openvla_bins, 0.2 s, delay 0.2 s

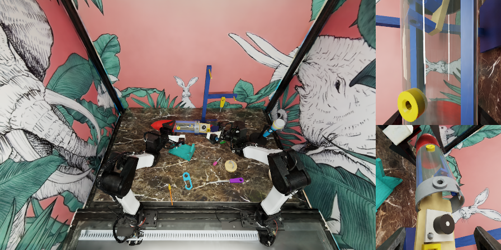R 108 25 865, -86 -28 43, 17 -95 -27, 80. L -79 10 892, 51 -62 60, 6 72 69, 71. Camera 886, 0 -62 -78

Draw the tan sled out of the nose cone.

127 131 129 126 128 125 220 128 128 128 128 128 128 83
